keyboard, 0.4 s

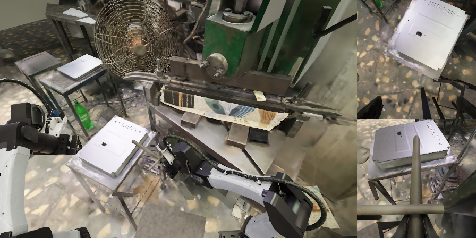R -69 705 406, -65 57 50, 63 3 78, 18. L -410 554 378, -1 88 48, 100 0 1, 93. Camera 863, -1 73 68, 100 1 0

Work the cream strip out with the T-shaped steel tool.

R> a48 f27 w16 e2 l1 x18
